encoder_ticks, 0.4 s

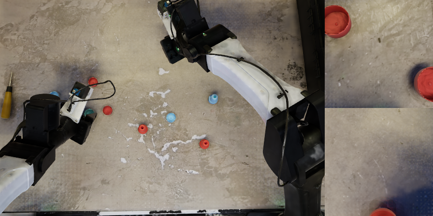R joints 28 132 104 -32 -1 0, 491 -32 38, 42 23 -88, 48 -88 0, 16. L joints -12 83 28 0 10 14, 303 210 19, 51 -30 -81, -49 -87 0, 43. Camera 155 11 752, 21 -1 -98, -2 -100 1
2372,3552,3232,1687,2042,2046,16,1911,2992,2366,2051,2160,2208,43

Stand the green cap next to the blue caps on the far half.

2371,3516,3099,1788,2040,2047,1,1908,2994,2366,2054,2157,2205,44
